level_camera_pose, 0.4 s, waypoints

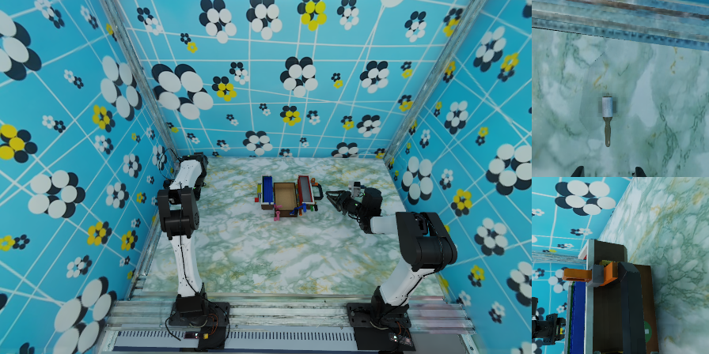R 268 775 545, -67 26 69, 35 94 -2, 28. L -354 801 545, -47 88 -7, -11 1 99, 30. Camera 883, -1 77 64, 100 1 0
R567694386433526569535594498028 L411700386453588493489501599030

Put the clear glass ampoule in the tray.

R566696388433524570535594502029 L409704385452587492486501599031
